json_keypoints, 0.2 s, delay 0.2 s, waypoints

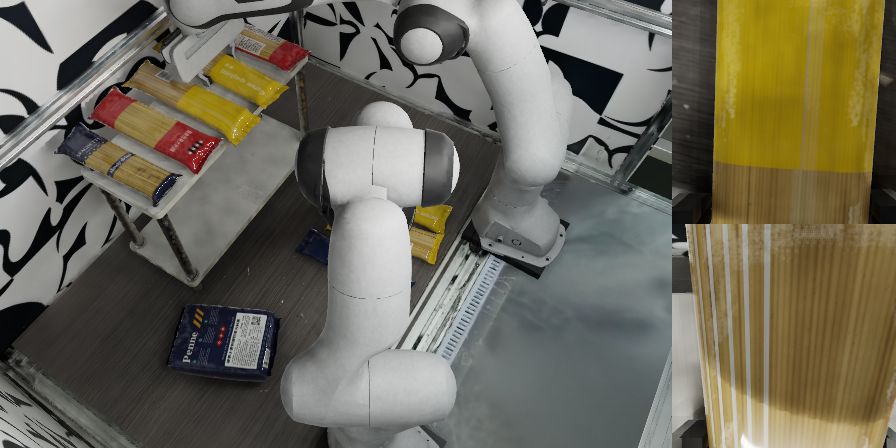R 628 -78 363, -25 -3 -97, 5 -100 2, 66. L 202 -128 15, -4 -1 -100, 29 -96 -1, 77. Camera -109 516 1177, 32 -43 -84, -82 -57 -2
{"right": {"points": [658.3, -74.2, 478.8, 626.0, -34.7, 361.9, 630.2, -120.9, 363.5]}, "left": {"points": [206.4, -127.1, 134.9, 215.9, -174.5, 14.7, 187.7, -81.2, 15.2]}}

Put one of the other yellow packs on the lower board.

{"right": {"points": [658.5, -74.4, 478.2, 626.2, -38.9, 361.5, 630.2, -117.4, 362.9]}, "left": {"points": [203.5, -118.9, 133.4, 209.6, -167.0, 13.2, 188.2, -71.3, 13.8]}}
